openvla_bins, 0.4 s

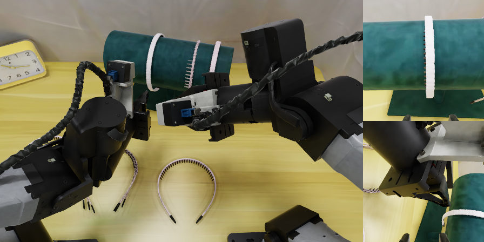R -8 -20 448, -80 4 59, -11 -99 -9, 25. L -89 -52 524, 21 -64 74, 98 18 -11, 31. Camera 592, 2 -54 -84

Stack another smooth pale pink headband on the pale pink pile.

128 128 127 129 127 128 71 136 114 143 127 130 129 88
